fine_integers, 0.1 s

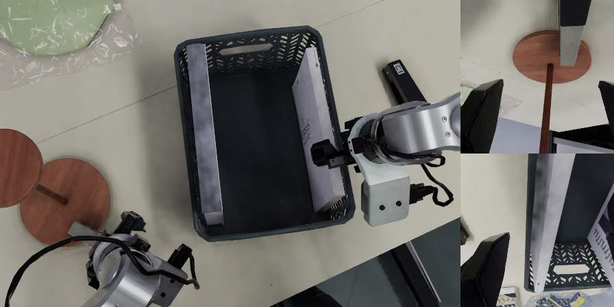R 256 -165 193, 22 8 -97, 15 98 12, 71. L 273 156 131, 40 16 -90, -54 84 -9, 67. Camera 151 37 833, 24 -10 -97, -39 -92 0
25559,-16454,19291,2444,29133,1502,7132,27291,15631,13054,-7895,25808,468,6685

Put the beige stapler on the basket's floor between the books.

25982,-19132,18968,2098,28450,1447,7216,26335,16239,10934,-8968,25415,2181,7179
